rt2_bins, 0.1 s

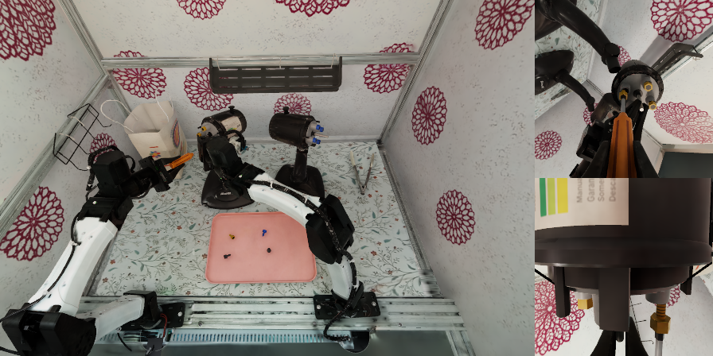R 427 121 340, 83 55 -12, -22 13 -97, 7. L 348 182 336, 76 -59 -27, 54 35 76, 20. Camera -159 -76 894, 61 0 -79, -5 -100 -3

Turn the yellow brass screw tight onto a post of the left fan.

0 128 128 128 128 128 128 255 129 128 128 128 128 128 255
